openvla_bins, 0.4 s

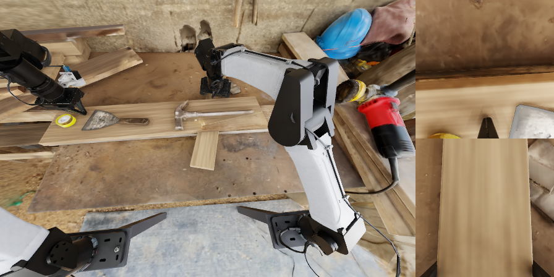R 36 -214 575, 6 -2 100, 99 14 -5, 80. L -469 -100 455, -5 39 92, 100 -2 6, 0. Camera 451, 4 -44 -90

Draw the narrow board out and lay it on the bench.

151 125 130 130 120 116 105 128 128 128 128 128 128 0
